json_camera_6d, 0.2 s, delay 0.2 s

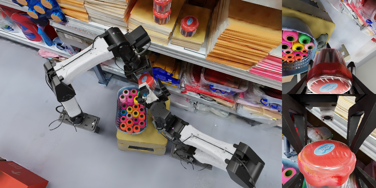R 41 -39 807, -23 -83 51, 86 -42 -30, 87. L 16 -68 783, 45 54 71, 88 -40 -25, 67. Camera 705, -1 -34 -94
{"right": {"position": [0.041, -0.039, 0.807], "rotation": [-0.464, -0.372, -0.804, 0.855, -0.425, -0.297], "gripper": 0.087}, "left": {"position": [0.016, -0.068, 0.783], "rotation": [-0.145, -0.738, 0.659, 0.881, -0.399, -0.253], "gripper": 0.067}}

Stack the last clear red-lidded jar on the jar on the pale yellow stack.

{"right": {"position": [0.037, -0.048, 0.798], "rotation": [-0.453, -0.352, -0.819, 0.858, -0.422, -0.293], "gripper": 0.088}, "left": {"position": [0.020, -0.070, 0.779], "rotation": [-0.136, -0.738, 0.661, 0.873, -0.405, -0.272], "gripper": 0.026}}
